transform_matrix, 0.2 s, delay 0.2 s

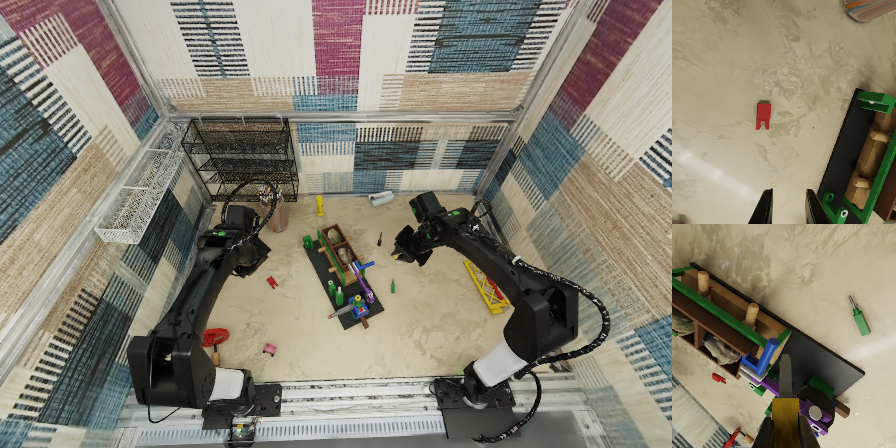R 333 -129 181, 21 40 -89, -61 -66 -44, 15. L 323 274 188, 39 -4 -92, 64 -70 30, 20. Camera -111 61 889, 62 -2 -78, -3 -100 0
right matrix: 0.762 -0.611 0.214 0.333 -0.640 -0.659 0.396 -0.129 -0.102 -0.439 -0.893 0.181; gripper: 0.015
left matrix: 0.659 0.644 0.388 0.323 0.711 -0.701 -0.043 0.274 0.245 0.304 -0.921 0.188; gripper: 0.020

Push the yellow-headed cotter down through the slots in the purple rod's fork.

right matrix: 0.570 -0.822 0.005 0.277 -0.737 -0.509 0.445 -0.101 -0.363 -0.257 -0.896 0.207; gripper: 0.000
left matrix: 0.659 0.644 0.389 0.323 0.711 -0.702 -0.043 0.274 0.245 0.305 -0.920 0.188
